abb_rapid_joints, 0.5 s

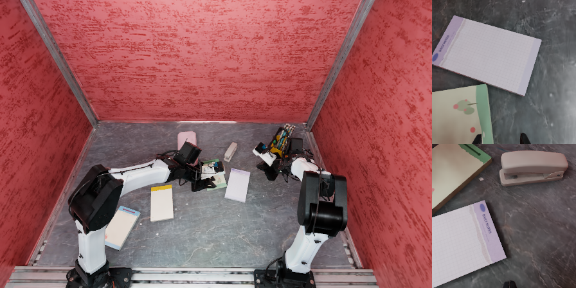R joints -8 104 63 -22 -41 -54, 413 -260 88, 43 57 -70, 82 -57 4, 0. L joints -39 114 78 -19 27 37, 331 -61 91, 10 -68 -73, -99 -11 -4, 25. Camera -118 -63 884, 63 -1 -77, 1 -100 2
T_ROB_R: MoveAbsJ [-8.0,103.6,63.1,-22.1,-40.6,-54.3], vmax, fine, tool0;
T_ROB_R: g_MoveTo 0.0;
T_ROB_L: MoveAbsJ [-38.9,113.8,77.8,-18.5,27.2,36.9], vmax, fine, tool0;
T_ROB_L: g_MoveTo 25.0;

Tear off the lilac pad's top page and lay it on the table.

T_ROB_R: MoveAbsJ [-6.8,107.1,68.8,-30.9,-42.2,-59.6], vmax, fine, tool0;
T_ROB_L: MoveAbsJ [-41.1,119.7,87.4,-27.9,30.2,41.5], vmax, fine, tool0;
T_ROB_L: g_MoveTo 24.1;
